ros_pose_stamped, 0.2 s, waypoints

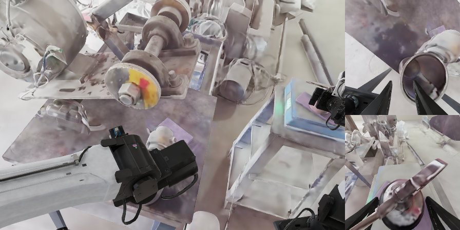R 422 -573 69, 77 -45 -45, -50 -86 0, 95. L 149 162 130, 51 9 -86, 27 -96 6, 45. Camera -122 153 666, 64 -16 -75, -16 -98 8
right_pose: {position: {x: 0.4219, y: -0.5726, z: 0.0691}, orientation: {x: 0.824, y: -0.221, z: 0.504, w: 0.138}}
right_gripper: {position: 0.0946}
left_pose: {position: {x: 0.1486, y: 0.1617, z: 0.1296}, orientation: {x: -0.953, y: -0.142, z: -0.267, w: 0.008}}
left_gripper: {position: 0.0447}

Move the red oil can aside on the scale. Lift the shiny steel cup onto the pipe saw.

right_pose: {position: {x: 0.4307, y: -0.5778, z: 0.0593}, orientation: {x: 0.830, y: -0.218, z: 0.496, w: 0.135}}
left_pose: {position: {x: 0.1584, y: 0.1664, z: 0.1135}, orientation: {x: -0.948, y: -0.170, z: -0.270, w: -0.001}}
left_gripper: {position: 0.0440}
